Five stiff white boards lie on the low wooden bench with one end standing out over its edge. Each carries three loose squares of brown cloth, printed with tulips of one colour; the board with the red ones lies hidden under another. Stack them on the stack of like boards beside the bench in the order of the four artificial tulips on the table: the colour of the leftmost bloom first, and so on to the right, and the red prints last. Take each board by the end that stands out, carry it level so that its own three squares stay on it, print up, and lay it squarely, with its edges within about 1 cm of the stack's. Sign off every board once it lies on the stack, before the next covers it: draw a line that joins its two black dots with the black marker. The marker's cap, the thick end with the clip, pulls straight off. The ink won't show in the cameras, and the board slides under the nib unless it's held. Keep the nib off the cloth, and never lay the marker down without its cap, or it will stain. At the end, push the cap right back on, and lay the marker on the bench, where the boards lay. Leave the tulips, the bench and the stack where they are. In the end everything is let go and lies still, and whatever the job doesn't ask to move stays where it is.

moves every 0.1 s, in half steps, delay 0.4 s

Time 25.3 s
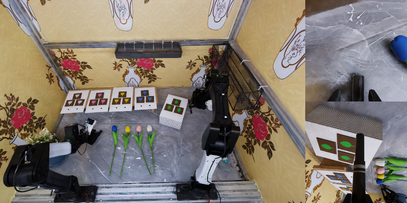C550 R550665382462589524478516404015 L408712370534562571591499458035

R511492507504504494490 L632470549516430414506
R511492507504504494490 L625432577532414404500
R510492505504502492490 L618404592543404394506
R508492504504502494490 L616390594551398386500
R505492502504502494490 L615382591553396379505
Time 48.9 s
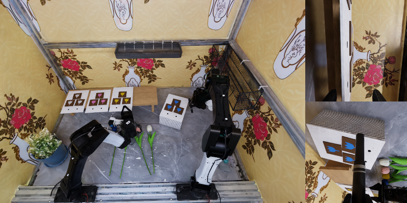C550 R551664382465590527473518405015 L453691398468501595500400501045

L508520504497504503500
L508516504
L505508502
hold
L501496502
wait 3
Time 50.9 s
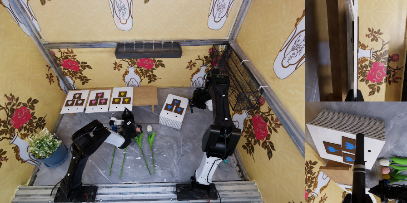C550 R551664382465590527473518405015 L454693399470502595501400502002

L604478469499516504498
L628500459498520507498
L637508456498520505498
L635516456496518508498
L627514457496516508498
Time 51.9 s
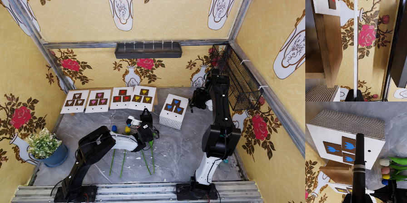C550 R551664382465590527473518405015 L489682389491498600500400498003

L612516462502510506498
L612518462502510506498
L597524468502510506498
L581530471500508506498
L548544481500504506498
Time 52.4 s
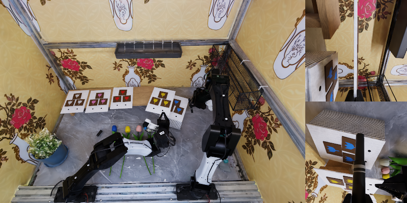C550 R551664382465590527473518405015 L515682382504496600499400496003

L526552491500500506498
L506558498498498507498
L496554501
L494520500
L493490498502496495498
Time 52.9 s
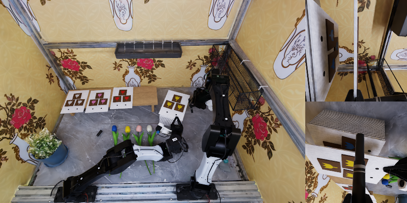C550 R551664382465590527473518405015 L533686376511494599498400494003

L493484498502496493498
L494486500502496493498
L494486500502498495498
L494486500502498495498
L494486500502498495498
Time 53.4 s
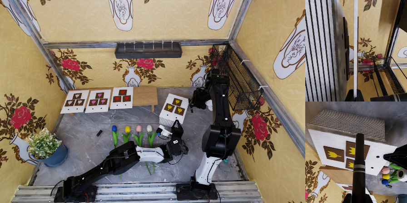C550 R551664382465590527473518405015 L533693376511495599502400495003

L493488498502496495498
L495490498
L496492499
L497494499
L500496500
hold
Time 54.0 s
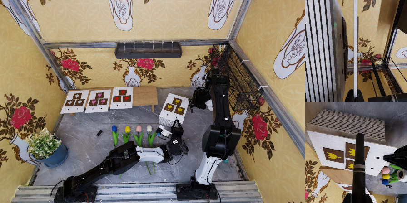C550 R551664382465590527473518405015 L533692376511494599500400494003

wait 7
L500506500496500501498
L498518501494498500498
L498526501490498501498
L496530501489498500498
L498524501492498501498
L498514501
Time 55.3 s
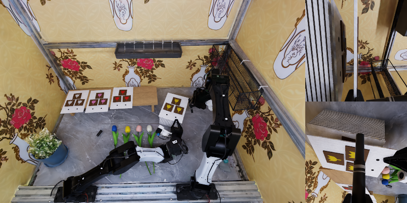C550 R551664382465590527473518405015 L532691376509494599500400494003

L498508501496498501526
L497506499497498499526
L497504499497500499519
L497504499
L497504499
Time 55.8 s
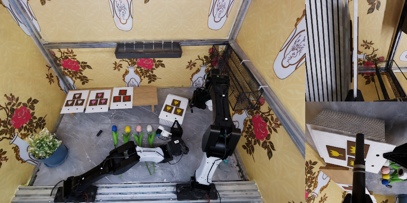C550 R551664382465590527473518405015 L533695376509498600500400498006

hold
L500502494500498523525
L504502486502498546525
L502502482506498589536
L505500479509498622523
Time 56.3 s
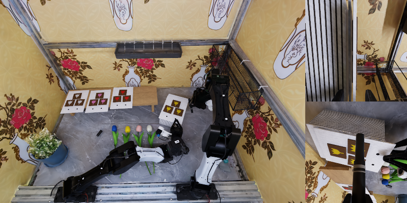C550 R551664382465590527473518405015 L533695376509499600499400499027

L504500482512496647529
L501500485512496659518
L499498490513496661510
L499498492513496661500
R489502506500496511490 L499496492511496645500
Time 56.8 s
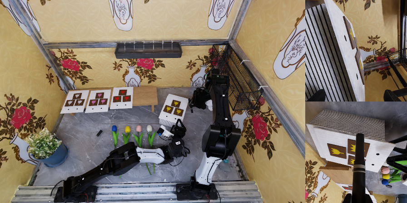C550 R551664382465590527473518405015 L533696374508499600537407496077

R479504512497492522490 L499496492510498630500
R447504519495484546490 L497496503507498591500
R421500524497474565490 L493494515505498556500
R409496518498472571490 L494494524504502530500
R404494511498472571490 L497494527503504516500
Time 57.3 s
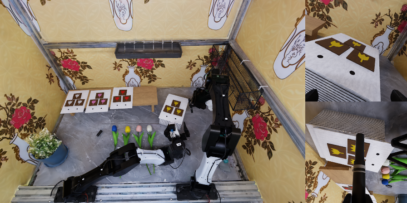C550 R550664382463589527473517405015 L533696373508499600596472492090

R416492509501478557490 L501494532503508508500
R426494507502482546490 L503494533501512504500
R438496505504488530490 L509494531503514501500
R450498507507492521490 L513494529503516501500
R461502510507496514490 L507494525503512501487
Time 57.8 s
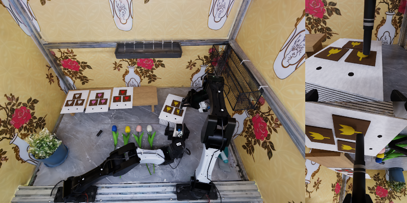C550 R539670387434574516480503402015 L533696374508499600600502492090

R466500512508498510490 L502494525503508501487
R479490512508500510490 L501494515502506499493
R486482509507500508490 L505494507
R491478505507500508490 L504494505
R492478503505500509490 L504494505
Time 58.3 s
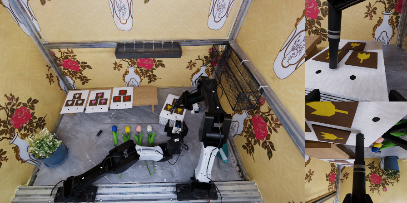C550 R530673388425565511486501401015 L533696379513499599599503487082

R492478501505500509490 L503494503
R492478501503500508490 L504494505
R492478501503500508490 L503494503
R492478501503500508490 L503494503
R494480500503500508490 L501494504
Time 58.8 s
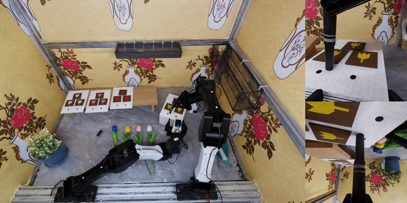C550 R529674389424564513486503401015 L533696380514499599599503486078

R496482499 L499494504
R497488499 L499494504
R497492499 L498494505
R499494496 L497494503
R501496497 L498494501
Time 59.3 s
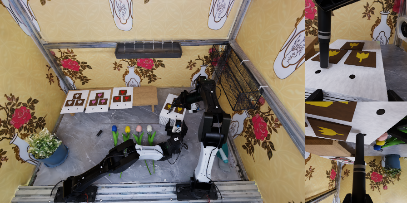C550 R528673390423562513486503401015 L534696380515499599599504485078

R501496497 L500496500
hold
hold
hold
R485504499504494492490
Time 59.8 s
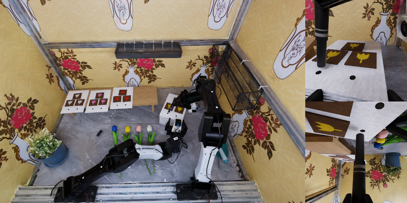C550 R528672390422561513486503401015 L534696380516499599599504484078

R470510500508490487490
R466518499510488481490
R469522503511488477490
R487526505508492476490
R499530504506496475490
R519524506502502480490
R534518507498508488490
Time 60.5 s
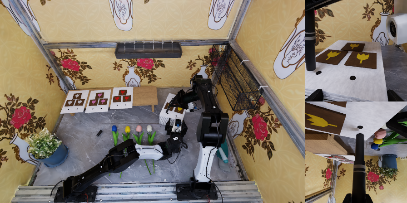C550 R523672389423563510491506401015 L534696380516499599599503484078

R546514503495512491490
R552512498492514494490
R557512493487516494490
R554512489485514495490
R550512484483514495490
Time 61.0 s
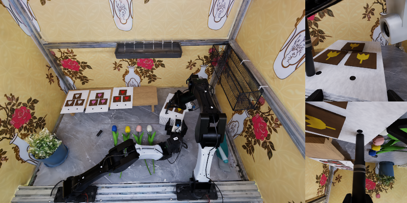C550 R522674389428569509494507400015 L534696380516499599599503484078

R550512484483514495490
R550512484485514495490
R552512484485514495490
R547512483486514496490
R545510484486512496490
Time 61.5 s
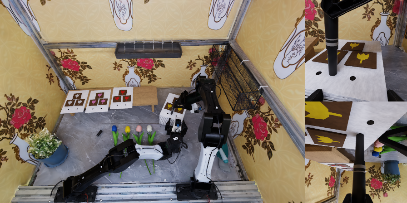C550 R531674388428569512485501401015 L534696380516499599599503484078

R529502487489510504490
R516496490493508509490
R497490497498504513490 L498500484500496500512
R483484500502500518490 L500500470500492500512
R483470493509496507490 L490486459499492498507
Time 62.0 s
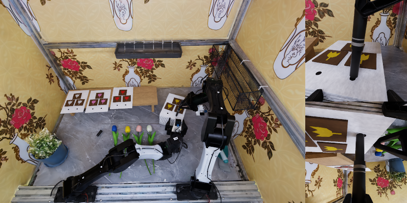C550 R539674387428568514477495403015 L534696380516499599599503484078

R486456484515492495490 L484470448
R499444475522490473490 L455460452500494481494
R510436469529490456490 L428452464499492460494
R544454476523502434490 L387454493494486424483
R576480486515516423490 L362458517492484395487
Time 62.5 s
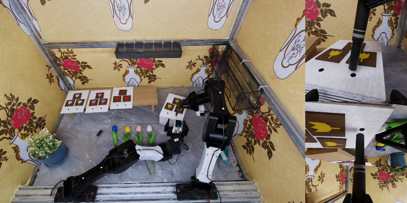C550 R539671386425564515475494403015 L534695377514499599599503486090

R582506498504522428490 L343466530492482382484
R577520507498524439490 L335472537495480379491
R555532510494516460490 L332486530500482392491
R539534509493512475490 L337496520503484406500
R527528510494506483490 L337506513506484421500
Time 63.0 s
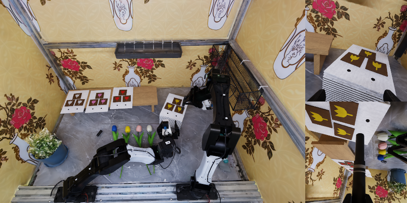C550 R542658382444578527477517404015 L518686372509499600596472491070

R520526508494504489490 L336508511507484432500
R516524509495504491490 L335508512509484437500
R514522510497504492490 L336508511511484441500
R514522510497502492490 L338506511512486443500
R514522510497502492490 L340508510512486445500
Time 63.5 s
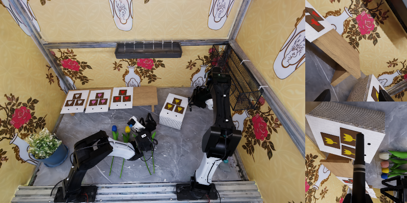C550 R549660381461588529473519406015 L483683378493499600565424504060

R512520509495502493490 L342510509512488445500
R509520507496502495490 L344512509511488447500
R506516506 L352516508510492450500
R502512506 L360518507509494452500
R499504504 L400520506506498462500
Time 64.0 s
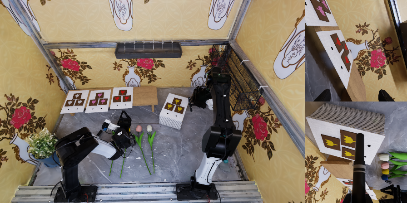C550 R550660381463588529473519406015 L448683382476498597535407506060

L435520502503502471500
L479524501498508484500
L500532500494510494500
L506534498491508499500
L503534497491504503500
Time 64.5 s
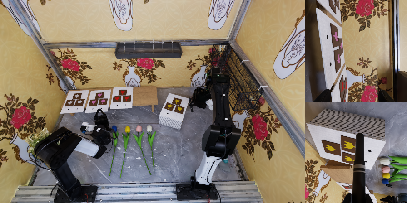C550 R551663382465589527473518406015 L417682384463498593506400500060

L501534496491504503500
L499534496489502504500
L499534496489502504500
L499534496489502504500
L499532496491502505500
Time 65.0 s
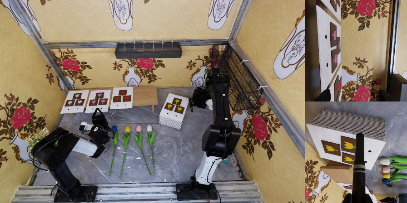C550 R551663382465589527472518406015 L416681385466498594499400497060

L499528496491502505500
L499516498495500504500
hold
hold
hold
L496514508
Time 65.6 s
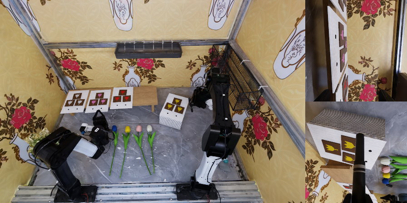C550 R551662383465589528473518406015 L417685384467501594501400502060

L495532515
L493550522500500500500
L495548527502500499500
L499520539509502495500
L502502546513502493500
L502484552513502493500
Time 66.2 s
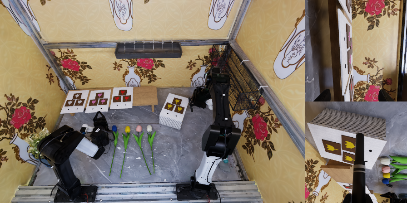C550 R551662383465589528473518406015 L415691385466504594503400505060

L502480552511502494500
L503482550507504495500
L503492545
L506492528501504497500
L508484512
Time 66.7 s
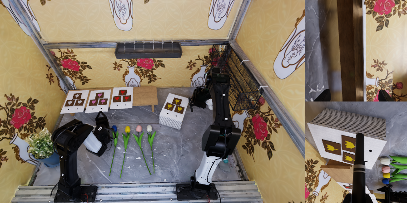C550 R551662383465589528473518406015 L414698392466504594503400506060

L508492504499502498484
L507494502501502497484
L505488502503502497491
L507486502
L507486502
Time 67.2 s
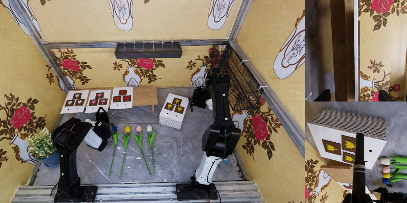C550 R551662383465589528473518406015 L414696398467503594502400504056

L505486502
L505486502
L505486502
L505486502
L503486503
L503486503
L501490502
L501494502
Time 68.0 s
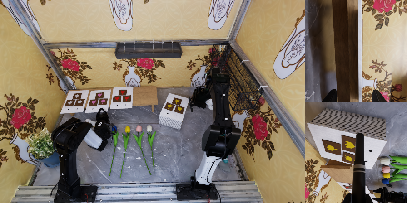C550 R551662383465589528473518406015 L414697398467504594502400505045

hold
hold
hold
hold
hold
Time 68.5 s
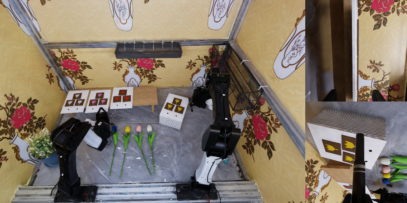C550 R551662383465589528473518406015 L414695399467503594501400503045

L500500500500500500460
L500500500500500500460
L500500500500500500477
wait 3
L500486500501500502498
L500470500503500501498
